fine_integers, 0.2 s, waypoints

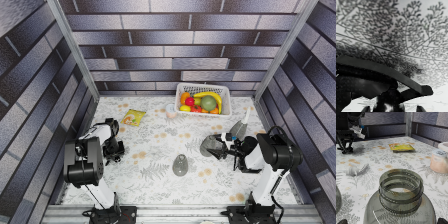R 309 -162 104, 37 93 -6, 93 -37 0, 84. L 263 335 32, -9 -2 -100, 36 -93 -2, 46. Camera -121 66 884, 63 0 -77, 0 -100 0
30874,-16241,10435,-15412,-10371,-14417,8367,26328,33514,3219,30837,5786,-1444,4553

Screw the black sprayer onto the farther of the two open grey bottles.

31113,-16326,10265,-15509,-10190,-14433,8408,25866,33518,1786,30826,5923,-1824,4622
